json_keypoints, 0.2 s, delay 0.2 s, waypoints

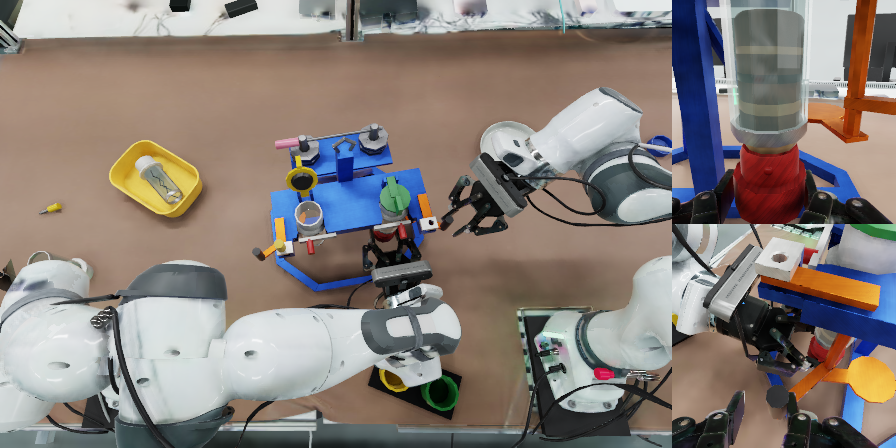R 238 -206 206, -31 57 -76, 87 49 1, 36. L 258 -70 102, 97 17 -18, 17 -99 0, 54. Camera -14 30 934, 33 2 -94, 0 -100 -2
{"right": {"points": [275.2, -273.7, 297.7, 213.4, -219.4, 205.9, 262.3, -192.2, 206.2]}, "left": {"points": [141.4, -89.7, 123.5, 264.0, -105.9, 101.5, 251.4, -33.1, 101.8]}}

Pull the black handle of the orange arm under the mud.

{"right": {"points": [260.2, -270.7, 297.0, 197.7, -217.1, 205.3, 246.6, -189.6, 205.2]}, "left": {"points": [141.4, -89.3, 140.3, 260.7, -86.2, 118.8, 254.8, -52.1, 119.0]}}
